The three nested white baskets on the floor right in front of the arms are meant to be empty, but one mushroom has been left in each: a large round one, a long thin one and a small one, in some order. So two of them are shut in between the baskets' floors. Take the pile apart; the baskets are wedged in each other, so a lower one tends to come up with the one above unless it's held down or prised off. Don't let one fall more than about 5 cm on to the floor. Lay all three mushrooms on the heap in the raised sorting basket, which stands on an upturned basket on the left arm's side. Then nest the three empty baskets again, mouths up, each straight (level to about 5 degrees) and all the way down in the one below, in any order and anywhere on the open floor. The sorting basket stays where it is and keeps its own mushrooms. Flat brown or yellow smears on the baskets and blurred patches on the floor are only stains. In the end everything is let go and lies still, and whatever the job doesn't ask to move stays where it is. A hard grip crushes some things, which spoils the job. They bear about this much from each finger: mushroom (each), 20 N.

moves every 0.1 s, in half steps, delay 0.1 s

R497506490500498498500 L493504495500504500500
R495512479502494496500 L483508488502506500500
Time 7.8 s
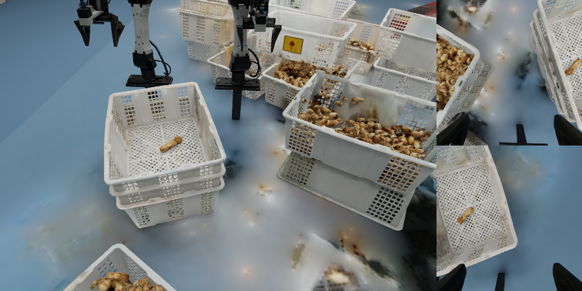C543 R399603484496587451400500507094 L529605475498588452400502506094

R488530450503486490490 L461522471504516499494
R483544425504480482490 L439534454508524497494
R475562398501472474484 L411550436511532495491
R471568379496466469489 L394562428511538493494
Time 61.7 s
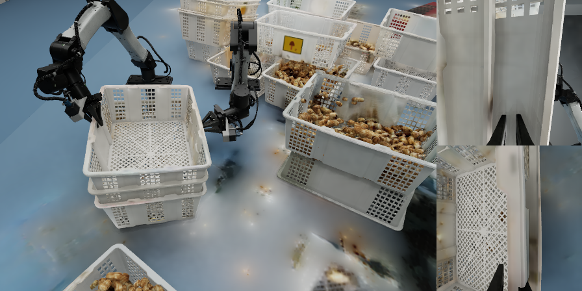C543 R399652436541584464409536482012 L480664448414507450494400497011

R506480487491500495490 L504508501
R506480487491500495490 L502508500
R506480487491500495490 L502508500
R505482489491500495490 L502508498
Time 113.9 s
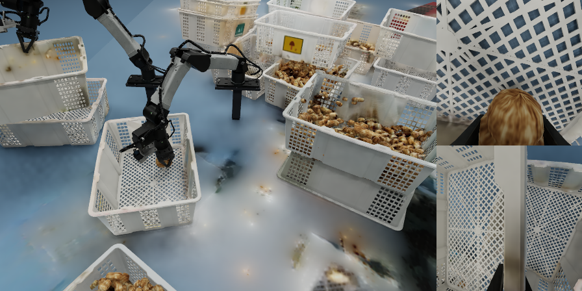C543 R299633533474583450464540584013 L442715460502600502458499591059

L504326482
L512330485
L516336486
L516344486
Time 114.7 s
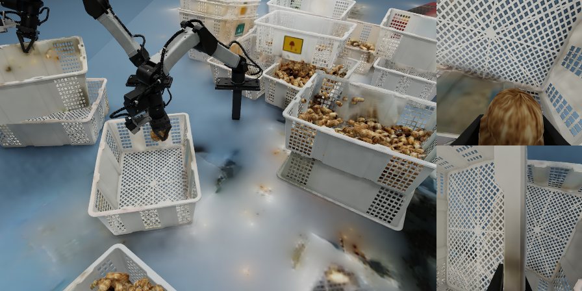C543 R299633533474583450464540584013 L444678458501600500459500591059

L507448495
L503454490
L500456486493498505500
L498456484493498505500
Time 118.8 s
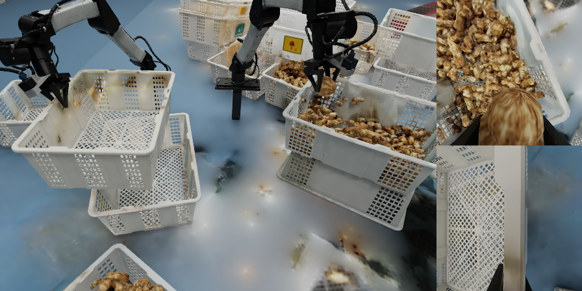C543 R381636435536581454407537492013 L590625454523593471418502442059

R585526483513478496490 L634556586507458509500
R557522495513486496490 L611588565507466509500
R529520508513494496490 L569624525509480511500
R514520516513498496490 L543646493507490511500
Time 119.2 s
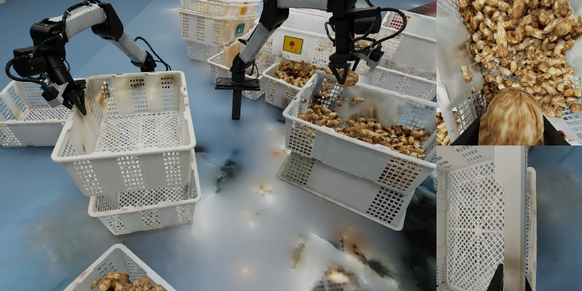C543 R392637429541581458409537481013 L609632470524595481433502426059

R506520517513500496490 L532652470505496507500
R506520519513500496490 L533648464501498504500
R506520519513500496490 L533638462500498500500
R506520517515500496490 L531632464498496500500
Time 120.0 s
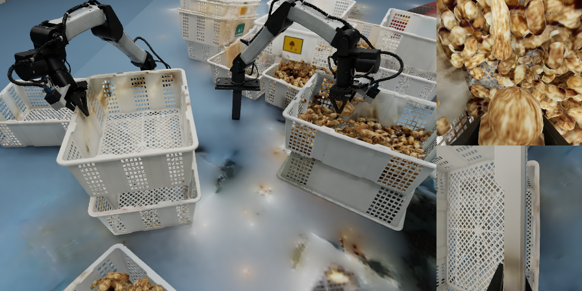C543 R393638431543582462409539482013 L614658466519596482433500426059

R499504504 L509600491508498503500
R499504504 L502598498509498505500
L496592503511498507500
L491586509513498510500
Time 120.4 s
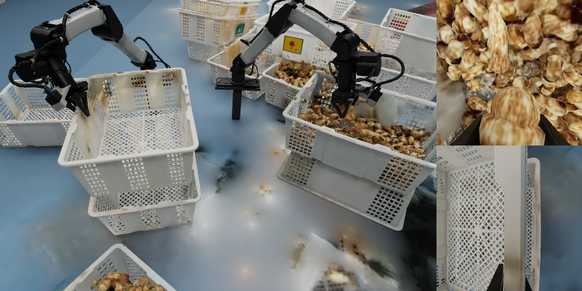C543 R393640432543582463410540483013 L616661463522595479432499426060

R498494500 L491580509513498510500
R496492498 L488572513513498510500
R496492499 L495544507508496503500
R498492500 L502512502
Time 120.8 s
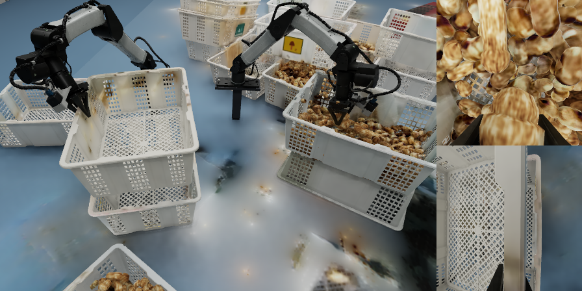C543 R393640432543583464410540484013 L615669464518597484432500426060

R498492500 L499510504
R498492500 L497506506
R498492500 L497506506
R498492500 L496504503
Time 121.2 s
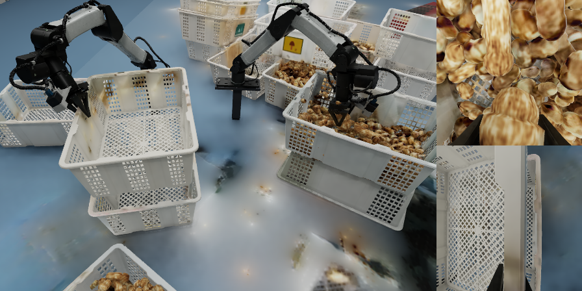C543 R393640432543583464410540484013 L616670464520597484434501425060

R498492500 L496502503
R500492500 L496502501
R500492498
R500492498
R500492500
R500492500
R500496500 L498500502502502502514
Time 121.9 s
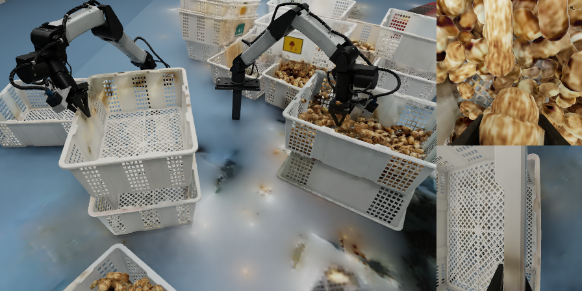C543 R393640432543583464410540484013 L616670464520597484434501425060

R500502500 L498500502502502502510
R498514502 L498500502502502502513
R498524502 L500500500500502502507
R498530502 L498490502500502502505
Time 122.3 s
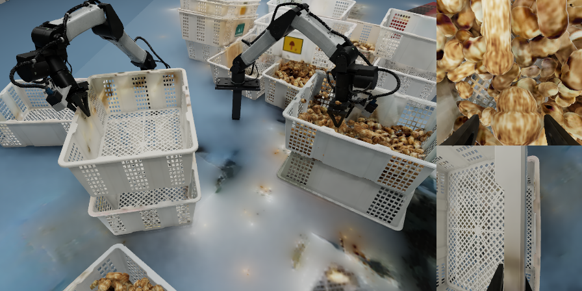C543 R393641432542583463409539484013 L615670464519597485434501425077

R498530500 L498480502
R498530498 L494454501
R499530496 L491430505
R499534496 L489392505495502495500
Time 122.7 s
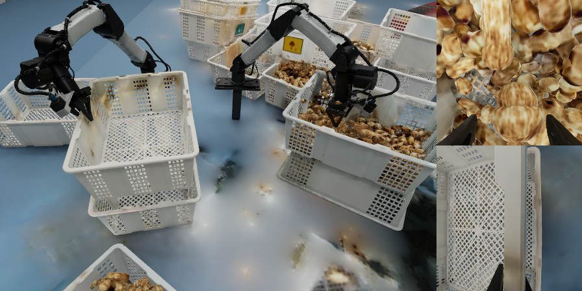C543 R394646433543583464410540484013 L613670466516598488434501425077

R497536496 L494358503489502489500
R497550494 L496324499482502482500
R497560494 L498294500479502477500
R497572494 L500294498477502475500
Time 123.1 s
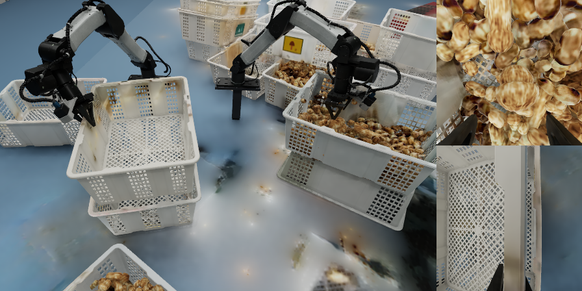C543 R394653433543583464410540485013 L611658468515598488434501425077

R497580494 L498312500479502477500
R495580491 L494358503484502482500
R496582487496498501490 L491390505486502486500
R494572487496498503490 L494416503487502488500
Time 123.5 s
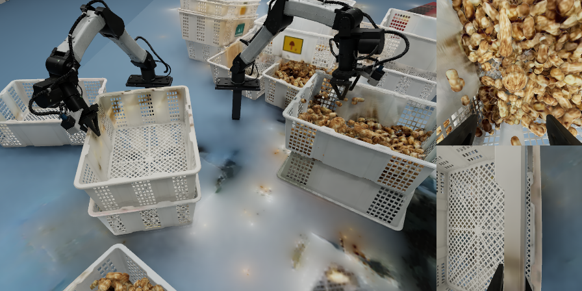C543 R394664434543583464410540484013 L611641468520597484434501425077

R494570487 L498424500488502486500
R497572492 L503422492484502484500
R498574498 L507424491484502482500
R500574500504498501490 L509424491482502482500
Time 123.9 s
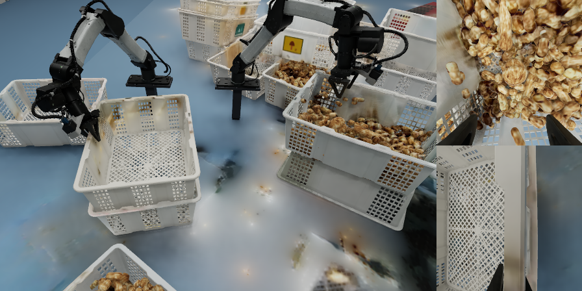C543 R393668433541582460409537483013 L610641469518597485434501425077

R500576502506498501490 L509424489482502482500
R502570502508498499490 L507430491484502484500
R500562502508498499490 L505446493488502486500
R500558502508498499490 L502476496495500493500
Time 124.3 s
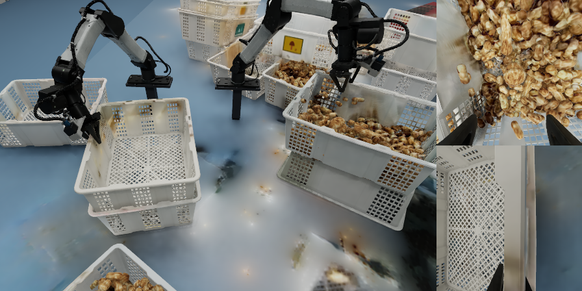C543 R393670433540582460408536483013 L610631468525595479434501425077

R498558502508498499490 L502502496
R498558502508498499490 L505514495
R498558502508498499490 L507514495
R500554502508498499490 L507514495
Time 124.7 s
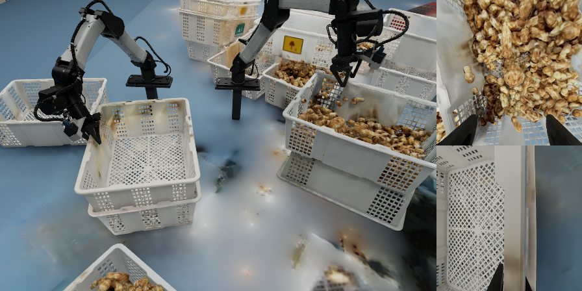C543 R393672433541582460409537483013 L610630469526594478434501425077

R499540504506498501490 L506514497
R498522504 L504516497
R498504502 L504516497
L504516497
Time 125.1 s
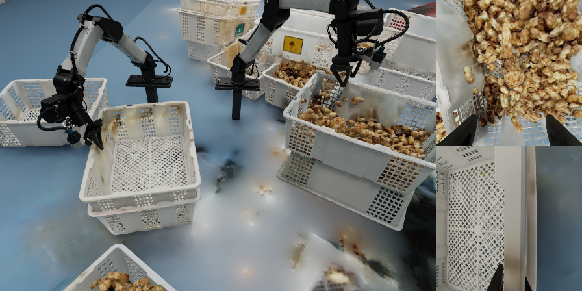C543 R393677433541583463409538483013 L610630468526594478434501425077

L502512496
L502504496
hold
hold
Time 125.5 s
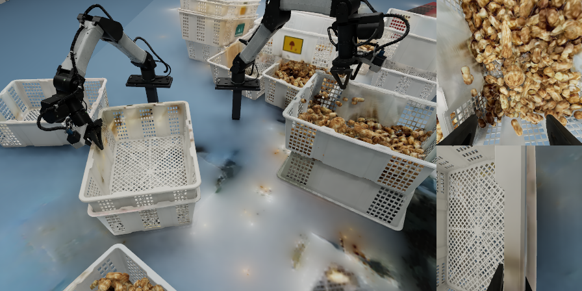C543 R393677433541583463409538483013 L611631468525594479434501425077

R498500502500500500517
R498500502500500500517
R498500502500500502535
R494506503503500506521
R485496510503502508513
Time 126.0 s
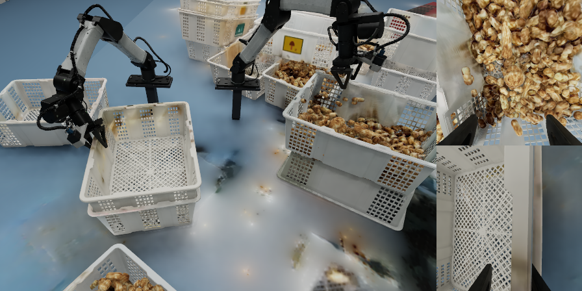C543 R395676433545581462411541482048 L611631468526594479434501425077

R478486515503502508500
R466460528503502508506
R455436539503502506505
R426414555503508508507
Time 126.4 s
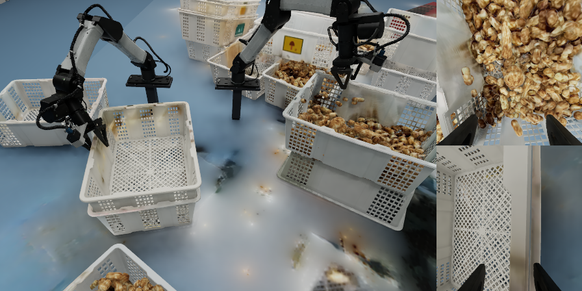C543 R393674434544581462410541482054 L611631468526594479434501425077

R405404564503512508505
R369428576501526508500
R344458587503540506500
R331488605505550505500
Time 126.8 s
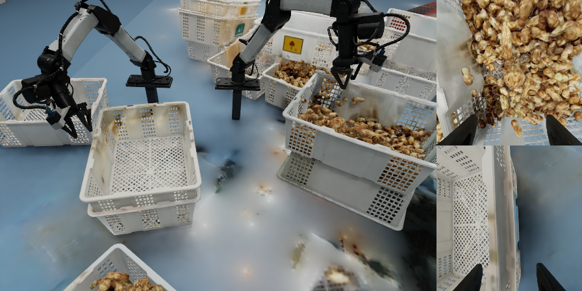C543 R373662442536581454407537493058 L611631468526594479434501425077

R334508618508554503500
R344514629508554503500
R345508627503556506500
R351502638503558508500
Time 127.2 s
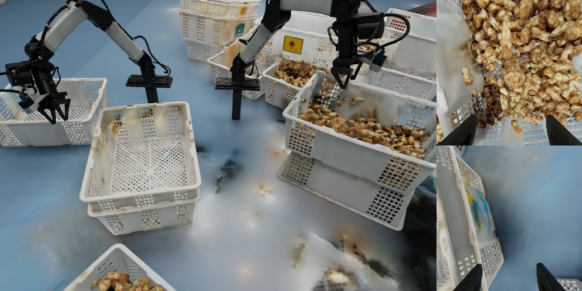C543 R346665463523581447411540522058 L611631468526594479434501425077

R354498645503560510500
R367500656503560510500
R376502666505560511500
R393504676505562511500
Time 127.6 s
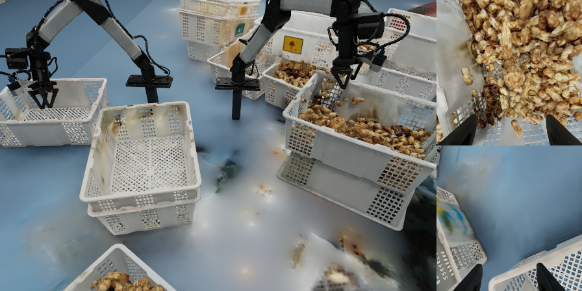C543 R325666487504581441422539549058 L611631468526594479434501425077

R402504683507562509500
R419502691507562509500
R427502694509562509500
R448504701509564509500
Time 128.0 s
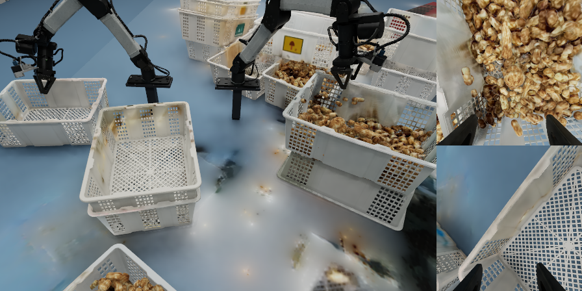C543 R311667517483580443441539571058 L611631468526594479434501425077

R460504705509564509500
R479504707509564507496
R487502710511564507500
R505504700511562507500
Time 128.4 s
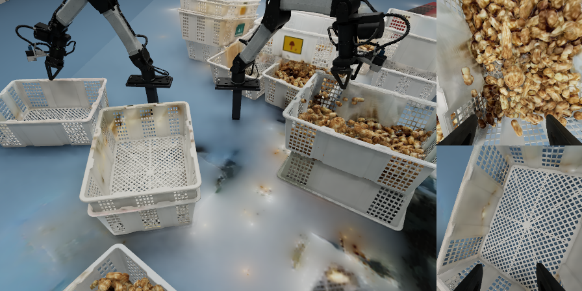C543 R308669550464580452468538587055 L611631468526594479434501425077

R516506692511560505500
R517534647512548504500
R512562608510536503500
R505568559510520501500
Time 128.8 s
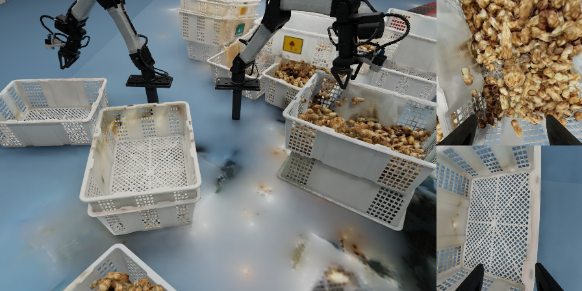C543 R311672576450579465492536593055 L611631468526594479434501425077

R498566530510510499500
R495554520508508497500
R500540516508508497500
R504532517507508495500
